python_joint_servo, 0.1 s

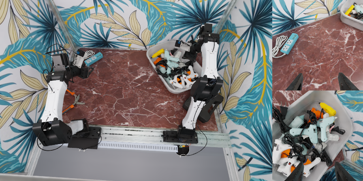R joints -7 116 129 -76 -18 -80, 472 -309 263, 44 26 -86, 89 -27 37, 53. L joints 11 64 62 -40 29 23, 326 282 273, 73 -36 -59, -44 -90 1, 57. Camera -188 -31 951, 48 2 -88, 5 -100 0
right.servo_j([-0.119, 2.026, 2.249, -1.335, -0.317, -1.396])
right.gripper.move(0.053)
left.servo_j([0.194, 1.109, 1.088, -0.702, 0.514, 0.402])
left.gripper.move(0.057)

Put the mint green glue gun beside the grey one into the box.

right.servo_j([-0.123, 1.986, 2.230, -1.363, -0.330, -1.404])
right.gripper.move(0.054)
left.gripper.move(0.058)
